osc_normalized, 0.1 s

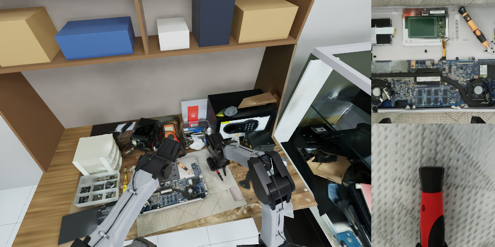R 387 -86 16, 22 8 -97, 34 -94 0, 14. L 258 153 203, 41 9 -91, 20 -98 -1, 64. Camera -91 56 866, 69 0 -73, -3 -100 -3

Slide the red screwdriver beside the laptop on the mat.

[0.004, -0.002, 0.006, 0.001, -0.004, -0.003, 0.31, 0.000, 0.000, 0.000, 0.000, 0.000, 0.000, -0.39]
